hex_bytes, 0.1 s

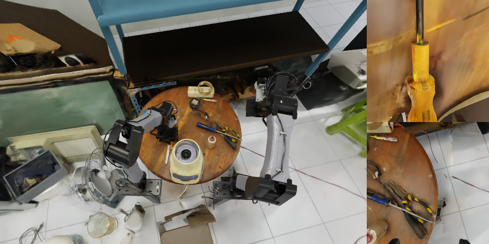R 289 681 417, 2 87 49, 100 0 -4, 51. L -63 926 370, 32 93 -16, 93 -34 -14, 44. Camera 958, -1 89 46, 100 1 0

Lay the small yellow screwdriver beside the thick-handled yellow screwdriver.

8008008008008008006E9800800800800800800858
